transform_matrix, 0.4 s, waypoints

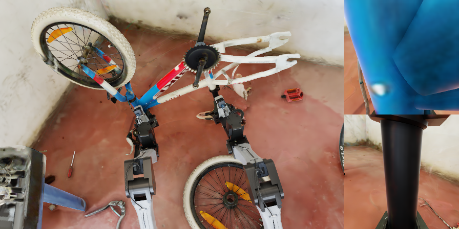R 660 3 147, 93 37 -2, 37 -91 16, 26. L 629 354 107, 94 32 -11, 33 -93 14, 38. Camera -8 1 1117, 52 18 -84, 10 -98 -15
right matrix: -0.041 0.371 0.928 0.660 0.160 -0.914 0.373 0.003 0.986 0.163 -0.022 0.147; gripper: 0.026
left matrix: 0.055 0.329 0.943 0.629 0.168 -0.934 0.316 0.354 0.984 0.141 -0.106 0.107; gripper: 0.038

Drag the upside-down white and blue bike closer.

right matrix: -0.064 0.316 0.947 0.650 0.143 -0.936 0.322 -0.013 0.988 0.156 0.015 0.173; gripper: 0.000
left matrix: 0.014 0.286 0.958 0.620 0.126 -0.951 0.282 0.343 0.992 0.117 -0.050 0.139; gripper: 0.000
